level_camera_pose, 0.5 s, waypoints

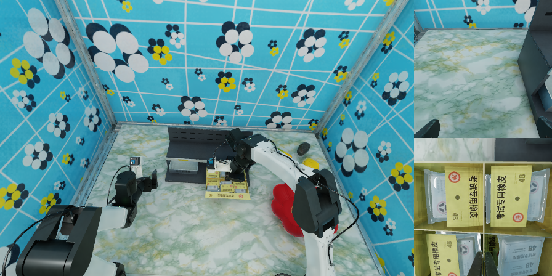R 105 715 423, -29 96 2, 3 -1 100, 2. L -244 715 448, 1 40 92, 100 -1 0, 93. Camera 797, 2 74 67, 100 -3 0
R526679356471596502503499600002 L439679362501540592600499500093

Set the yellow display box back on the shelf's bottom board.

R524682366474597500504501600000 L439679362501540592600499499093
